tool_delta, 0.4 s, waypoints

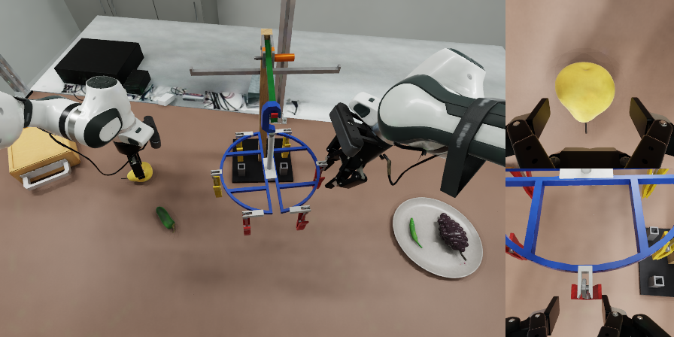R 184 575 375, -45 89 -6, -11 2 99, 52. L -397 779 541, -7 100 -5, 42 -2 -91, 88. Camera 839, 0 82 57, 100 0 0

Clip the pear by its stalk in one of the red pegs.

R513509509498500501499 L506496531502502500501
